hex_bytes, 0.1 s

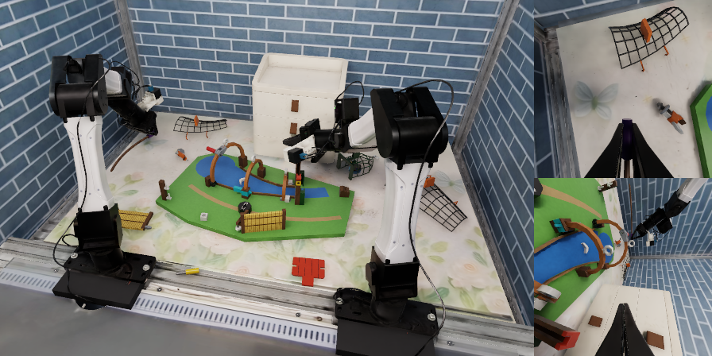R 59 544 859, -84 32 44, -23 -94 24, 0. L -370 620 1038, 27 84 47, 89 -2 -46, 12. Camera 704, 0 62 79, 100 0 0

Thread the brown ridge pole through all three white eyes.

800800800800800800FFF9088267F88E87E8755FFF
